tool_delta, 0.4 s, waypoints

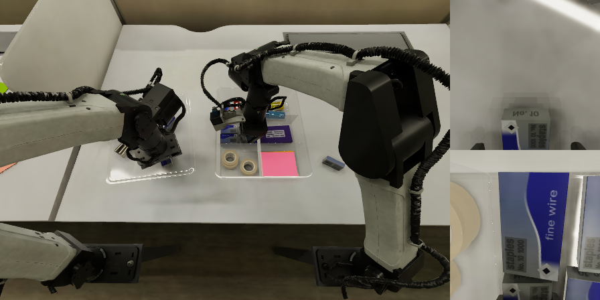R 63 522 276, -11 97 -24, -2 24 97, 28. L -177 518 217, -5 99 10, 92 1 40, 58. Camera 548, -1 91 42, 100 1 0

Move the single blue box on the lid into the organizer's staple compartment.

R502494480500500500515 L500499497500499500456
